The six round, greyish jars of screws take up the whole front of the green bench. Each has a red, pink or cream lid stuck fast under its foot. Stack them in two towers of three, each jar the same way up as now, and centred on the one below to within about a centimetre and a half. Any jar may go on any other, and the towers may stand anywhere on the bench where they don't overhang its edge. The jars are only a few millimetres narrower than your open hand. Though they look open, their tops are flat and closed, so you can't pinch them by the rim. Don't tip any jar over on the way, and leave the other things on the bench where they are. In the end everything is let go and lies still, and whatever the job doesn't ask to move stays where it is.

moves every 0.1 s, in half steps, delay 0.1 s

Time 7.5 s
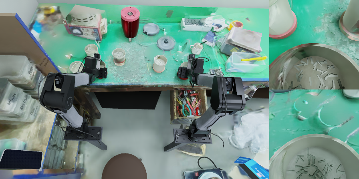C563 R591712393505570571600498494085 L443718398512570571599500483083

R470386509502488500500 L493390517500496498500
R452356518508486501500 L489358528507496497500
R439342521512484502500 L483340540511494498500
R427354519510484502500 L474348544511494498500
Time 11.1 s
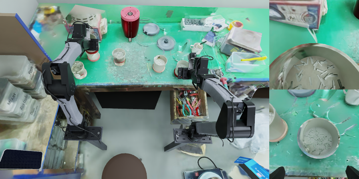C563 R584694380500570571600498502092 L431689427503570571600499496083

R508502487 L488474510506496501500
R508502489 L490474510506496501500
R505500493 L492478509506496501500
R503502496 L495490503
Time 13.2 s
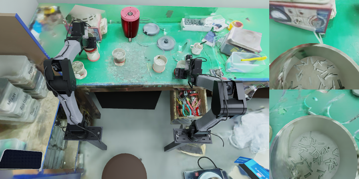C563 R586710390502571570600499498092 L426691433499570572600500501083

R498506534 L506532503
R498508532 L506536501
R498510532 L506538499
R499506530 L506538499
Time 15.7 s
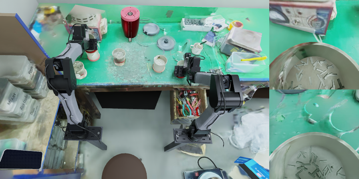C563 R586712397502570572600499499092 L426695435500567574600499501083

hold
R500500500500502500495 L500502500500500500514
R500500500500502500495 L500502500500500500509
R500500500500502500495 L501504496498500500506
R500500500500502500495 L500512490494500501500
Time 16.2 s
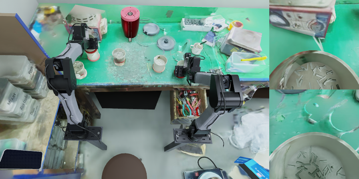C563 R586712397502570572600499499087 L426694436500565576600499500091

R500500500500502500495 L500512490492500501500
R502500500500502500495 L498512489492500501500
L500512490492500501500
L499510492494500501500
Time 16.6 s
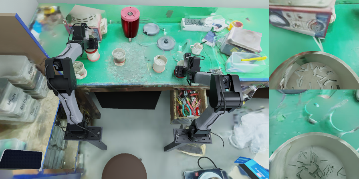C563 R586712397501570572600499499083 L426694436500565576600499500091

R502500500500500500508 L499508494
R502492500 L500490480
R500482500 L500474467
R498470500 L499454447
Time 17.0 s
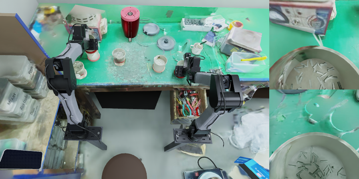C563 R586712397501570572600499499083 L426696435500567574600499500091

R498458502500498500500 L501430429
R498454502 L500424433
R495440503 L497432426506492501500
R491424504508496499500 L495456416502482500500
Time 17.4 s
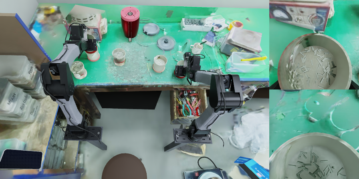C563 R585712396501573569600499500083 L426688427500567574600499501091

R492416509510496500500 L493478415496478501500
R489404514514496501500 L485490414498468500500
R485398518514494501500 L487502414500462500500
R483406515514494501500 L486512418500464500500
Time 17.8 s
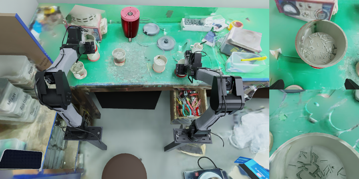C563 R585707396501574567600499500083 L424685415494568573600499509091

R477406512514492501500 L482514421502460500500
R474406509512492500500 L478516421504456501500
R476410510512492500500 L479514427504458501500
R474406511514494499500 L477514427506456501500
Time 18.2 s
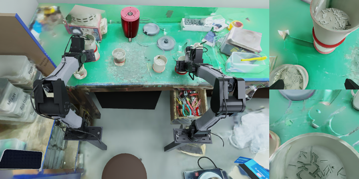C563 R584701397500574567600499501083 L422691402483571568597500524091

R474406509514494499500 L474514428508456501500
R474408508514494501500 L475520426506458501500
R476412510514496501500 L477516437508464501500
R482418509514496501500 L479512447508470501500
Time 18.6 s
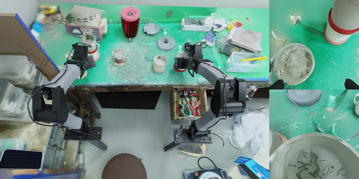C563 R581695398498574567600499504083 L420695392472572564592500540091

R482424507514498501500 L482508454508476503500
R485428505514498501500 L486504463508480503500
R485432505514498501500 L488500467508484503500
R486430508516498501500 L489500472508486503500
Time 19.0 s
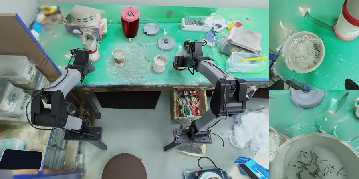C563 R579692399497575566600499505083 L418699386467572561588501547091

R488430508516500501500 L491500474508488503500
R488430508518500501500 L490498476508488503500
R488430508518500501500 L492498476508488503500
R488432508518500501500 L492496478509488504500
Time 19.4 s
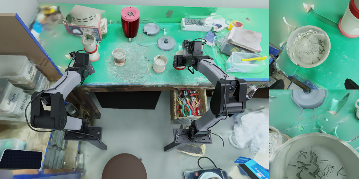C563 R578691399497575566600499506083 L417700382465573559587501550091

R490432508518500501500 L493494482509490504500
R492432511518500501500 L494490487509492504500
R492434509518500501500 L495488493509492504500
R492434509518500501500 L495488493509492504500
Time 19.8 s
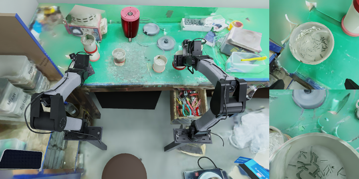C563 R578690399497575566600499506083 L417701381464573559586501551091

R492436509518500501500 L495488493509494504500
R494442509516500501500 L495488493509494504500
R497456508512500500500 L496488497508494503500
R499482504506500499500 L498490502506496501500
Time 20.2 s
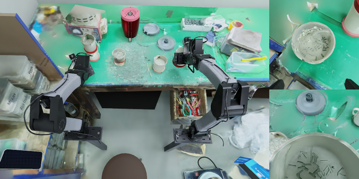C563 R577683400496571570600499506083 L417701380463571559585501553091

L498496502
R500510500
R500510500
R500508500
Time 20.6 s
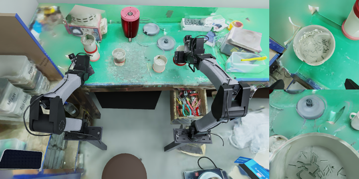C563 R577681400497570572600499506083 L416700380461570560584500554091

R500508500
R500508500
R500508500
R500508500
R500508500
R500508500
R500508500
R500508500
R500508500
R500504502
hold
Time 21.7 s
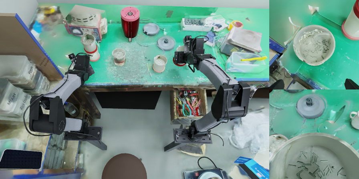C563 R577682400497570571600499506083 L416700380461570561584500554091

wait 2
R474504508500492500500 L494512509
R448502515500486500500 L488524520
R423502523500478500500 L482538533
R411496529500474500500 L474554544
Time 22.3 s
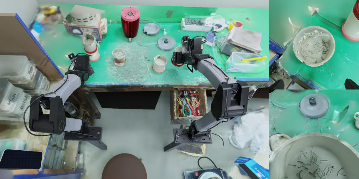C563 R573684400494571570600499510083 L416700381461569561584499554091

R425480533504476501500 L478556541
R429474534506478503500 L480552543
R430478530506480503500 L482544545
R430484526504482503500 L482544545
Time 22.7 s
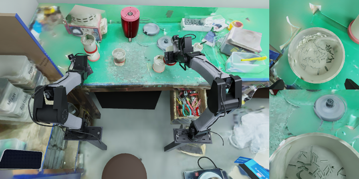C563 R561685404488571569598498520083 L412708386461570560583500555091

R442488520502484502500 L485534536
R458494517504490503500 L490528535
R475500516504494503500 L490524533
R479504514503496505500 L488526530
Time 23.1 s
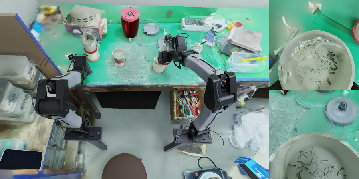C563 R553686406483571568597498526083 L409713390461570560584500555091

R481508513 L489522528
R482510509 L491518529
R484512507 L493516529
R485516505 L493514529
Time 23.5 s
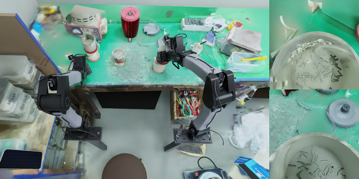C563 R551688408482570569596498527083 L408716391461570560584500555091

R487522504 L491512529
R487522502 L491510529
R492518499 L495506528
R494512499 L495502526
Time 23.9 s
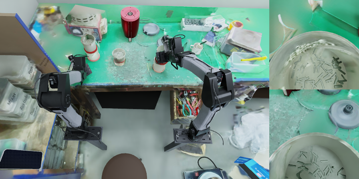C563 R550689409482570569596498528083 L407718392461570559584500555091

R496508499 L498500524
R496506499 L498498524
R496506499 L496500524
R496506499 L496500522
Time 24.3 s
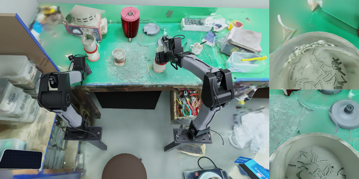C563 R549690409481570569596498528083 L407718393461570560584500554091

R496506499 L497500518
R498506500 L498500510
R498504500 L501500506
R498504498
